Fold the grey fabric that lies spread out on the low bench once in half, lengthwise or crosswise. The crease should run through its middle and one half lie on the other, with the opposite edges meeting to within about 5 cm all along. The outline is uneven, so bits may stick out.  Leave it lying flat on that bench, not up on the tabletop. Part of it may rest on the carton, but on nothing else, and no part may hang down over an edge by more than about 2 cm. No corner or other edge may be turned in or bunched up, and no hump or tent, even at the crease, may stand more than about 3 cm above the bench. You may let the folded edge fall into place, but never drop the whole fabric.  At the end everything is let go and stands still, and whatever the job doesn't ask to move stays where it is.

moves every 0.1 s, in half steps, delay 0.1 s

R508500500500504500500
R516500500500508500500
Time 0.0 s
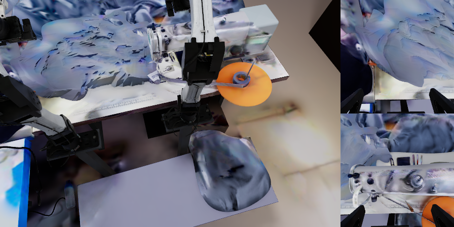C562 R513630423491588546597498522095 L375629390488588547597501523094

R560502501500528502500
R603504499498548501500
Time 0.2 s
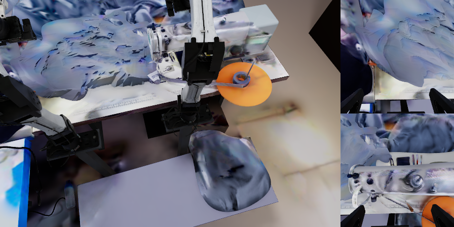C562 R514630423492588546598498521095 L375629390488588547597501523094

R640508492497566503495
R648510484497574505495
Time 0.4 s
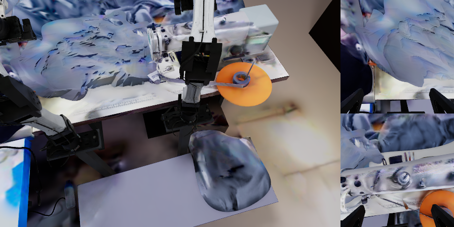C562 R524630423498588547600499506094 L375629390488588547597501523094

R651518474496578507494
R649522468496578507500
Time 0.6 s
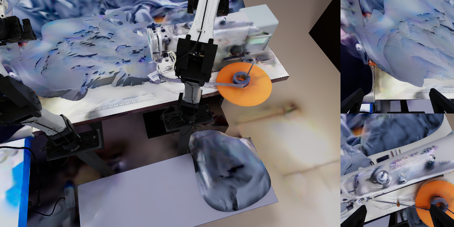C562 R537631421506589546599501485090 L375629390488588547597501523094

R649528459496578507495
R648528453498580508500
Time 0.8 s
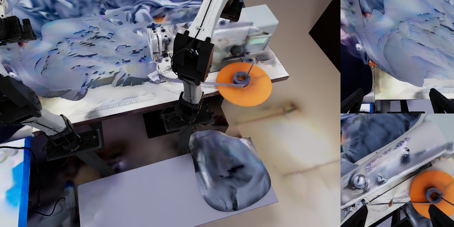C562 R549633418514590542593502464087 L375629390488588547597501523094

R647532442498580508495
R644536436499580510500
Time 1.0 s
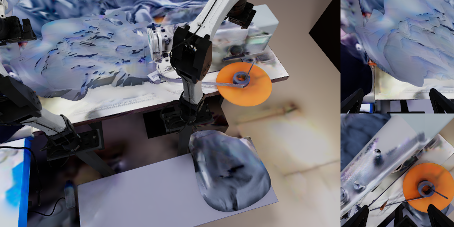C562 R561635413520591537583504445084 L375629390488588547597501523094

R639542424499580510495
R637548417501580511500
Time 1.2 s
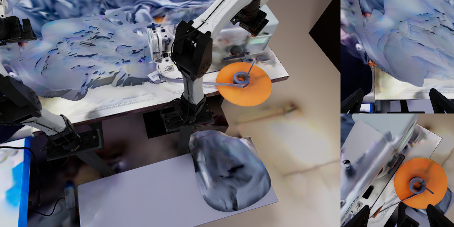C562 R573638407525592531569506428081 L375629390488588547597501523094

R628554409501580511495
R626560402503580511500
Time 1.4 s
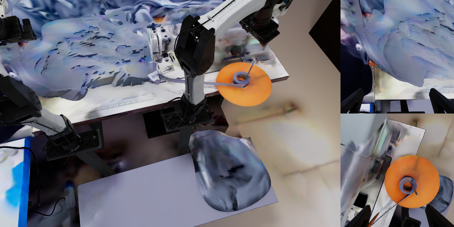C562 R583642399527593525551508414078 L375629390488588547597501523094

R619568396503580513494
R615574389503580513500
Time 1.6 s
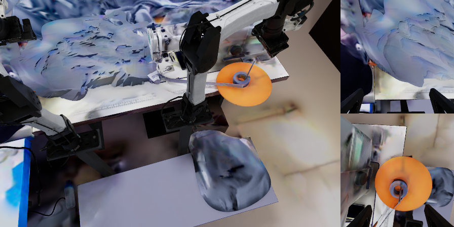C562 R593647391528594519531510405074 L375629390488588547597501523094

R605584386505578514495
R598590382505578512500
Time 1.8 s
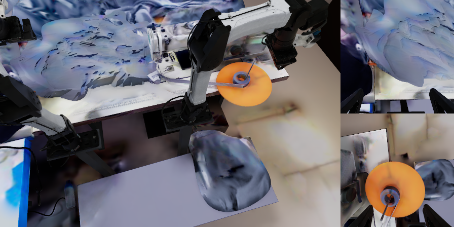C562 R602654381526596513510511401071 L375629390488588547597501523094

R586598381505576512494
R581604382505574512500
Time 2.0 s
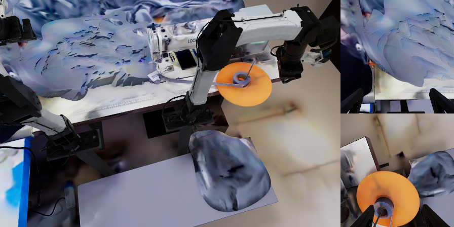C562 R609661371524597509489512401068 L375629390488588547597501523094

R571614384505572512494
R564624386505570512500
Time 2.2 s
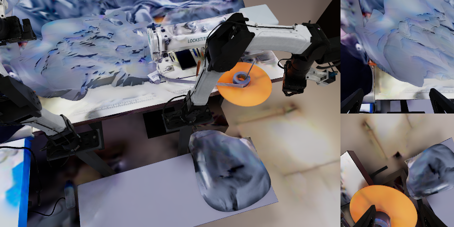C562 R615670362521598506469513406064 L375629390488588547597501523094

R552634392505568514495
R545640398503566513500
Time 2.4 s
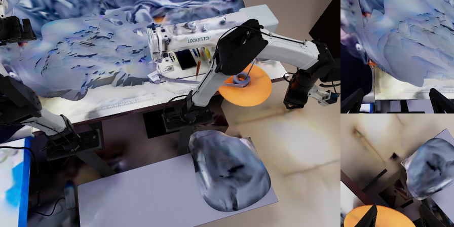C562 R619680352517598505452512413060 L375629390488588547597501523094

R536650408503564511494
R528656414503562511495
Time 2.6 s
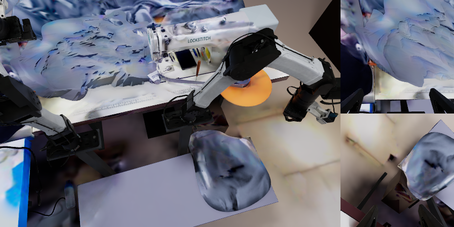C562 R622692345513599504438511422057 L375629390488588547597501523094

R519664426501558511494
R514668437501556511500
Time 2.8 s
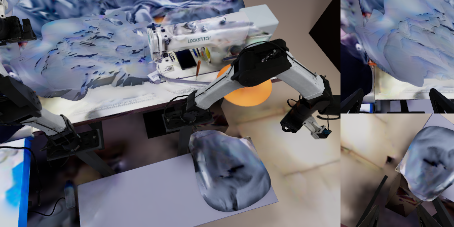C562 R623704338509600504426509433053 L375629390488588547597501523094

R506674454499552510494
R501676465499548510500
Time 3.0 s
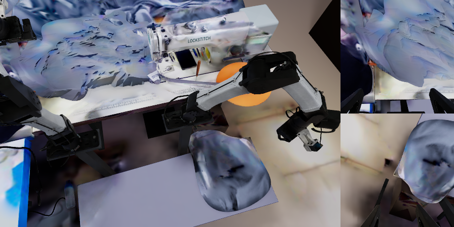C562 R624718334505600504418506444050 L375629390488588547597501523094

R492676482498542510495
R486674490496540507500
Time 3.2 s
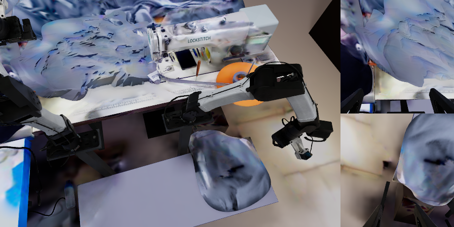C562 R623733332501600505412503453046 L375629390488588547597501523094

R488654499495532505500
R488636505493528502500
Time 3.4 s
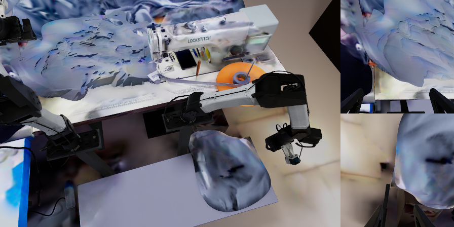C562 R621747332498600505408500461044 L375629390488588547597501523094

R493600504491520502500
R499574504492516500500
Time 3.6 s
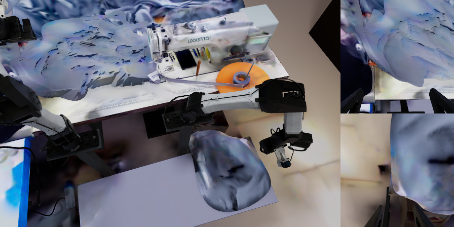C562 R619757333497600505406499467044 L375629390488588547597501523094

R506542501492510498500
R507524498494506499500
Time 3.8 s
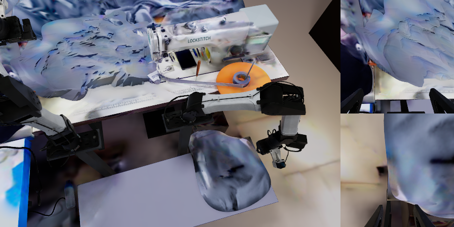C562 R618763334497600504405498470044 L375629390488588547597501523094

R501514496494504500500
R497512497495502503500
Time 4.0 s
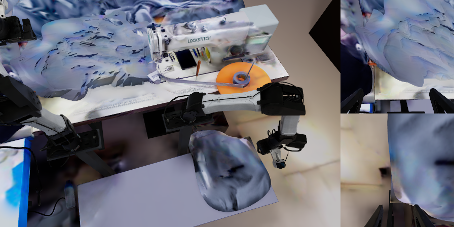C562 R620763334499600504404500472044 L375629390488588547597501523094

R492514498495502505500
R488514497497502505500
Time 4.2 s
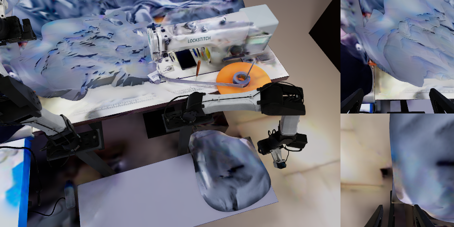C562 R620763333500600504404501472044 L375629390488588547597501523094

R488514499496502507500
R488512499497500505500
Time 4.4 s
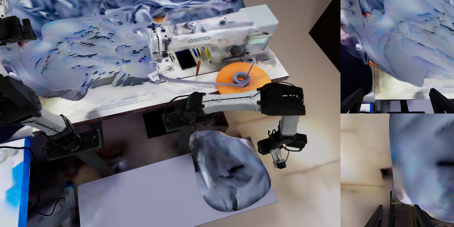C562 R620764333500600503404500473044 L375629390488588547597501523094

R492506500
R492502500
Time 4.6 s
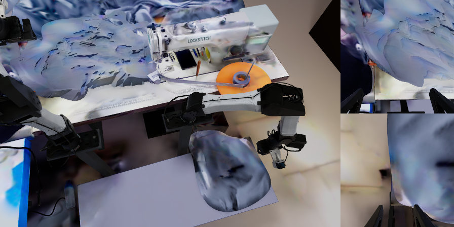C562 R620765333499600502404499473044 L375629390488588547597501523094

R494500500
R494500499
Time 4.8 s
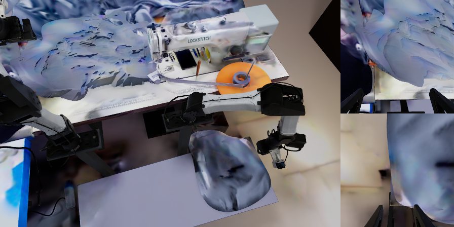C562 R620765333498600501404499472044 L375629390488588547597501523094

R494500500
R496500501
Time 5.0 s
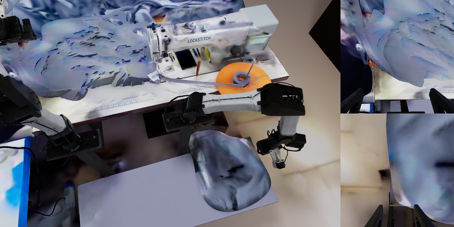C562 R619765333498600501404499472044 L375629390488588547597501523094

R496500501
hold
R500510500
R504518499
R515554498
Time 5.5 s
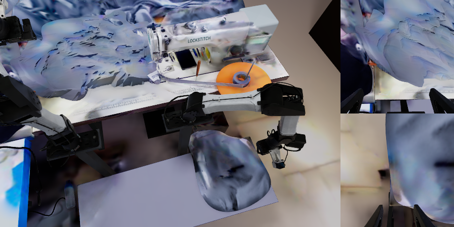C562 R619765333498600501404498472044 L375629390488588547597501523094

R528584495
R526602494
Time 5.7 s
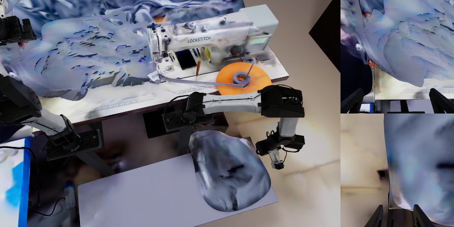C562 R620770333497600502404497472044 L375629390488588547597501523094

R515602498
R511574499
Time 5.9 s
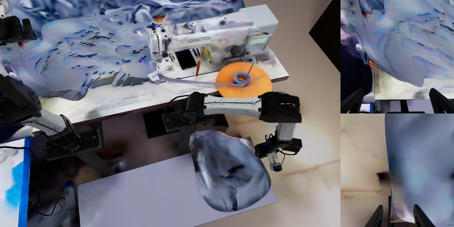C562 R621779333496600502404496472044 L375629390488588547597501523094

R517548498
R524518496498500493500
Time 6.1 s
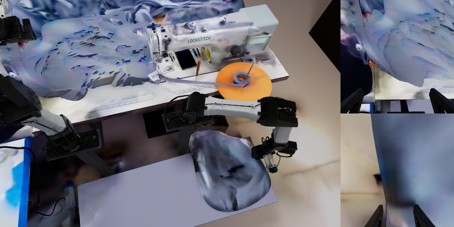C562 R619786333494600502404495472044 L375629390488588547597501523094

R524508496498500491500
R517510498500500494500
